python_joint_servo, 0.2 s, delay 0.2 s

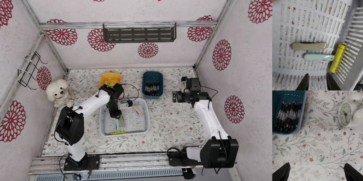R joints 0 75 64 -44 -1 -1, 339 -306 194, 56 0 -83, 1 -100 1, 91. L joints -33 105 84 -70 11 40, 257 100 105, -14 -13 -98, -94 -28 18, 30. Camera -113 1 951, 55 -3 -83, -4 -100 1
right.servo_j([-0.004, 1.317, 1.118, -0.771, -0.024, -0.020])
right.gripper.move(0.091)
left.servo_j([-0.579, 1.833, 1.468, -1.222, 0.193, 0.703])
left.gripper.move(0.030)

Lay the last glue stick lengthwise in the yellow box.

right.gripper.move(0.092)
left.servo_j([-0.699, 1.737, 1.372, -1.276, 0.256, 0.804])
left.gripper.move(0.029)
